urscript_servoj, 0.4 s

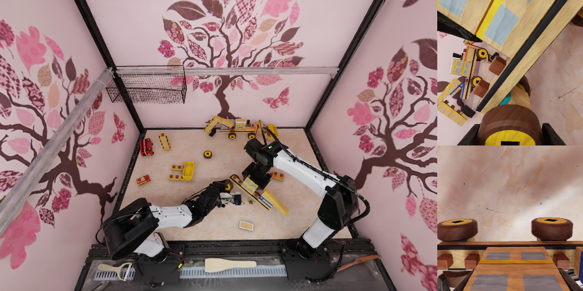R joints 35 97 84 -72 -9 77, 251 -97 153, -2 18 -98, -67 -73 -12, 63. L joints -54 83 25 33 -15 56, 257 15 114, 72 -57 -40, -56 -12 -82, 51. Camera -123 63 887, 63 -1 -77, -2 -100 0
servoj([0.6130, 1.6987, 1.4717, -1.2547, -0.1614, 1.3467]) # right
rq_move(81) # right
servoj([-0.9493, 1.4455, 0.4432, 0.5790, -0.2553, 0.9824]) # left
rq_move(115) # left

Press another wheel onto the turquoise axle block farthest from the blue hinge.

servoj([0.6245, 1.6954, 1.4735, -1.2580, -0.2204, 1.3305]) # right
rq_move(118) # right
servoj([-0.9367, 1.4833, 0.4581, 0.6009, -0.2386, 0.9895]) # left
rq_move(151) # left
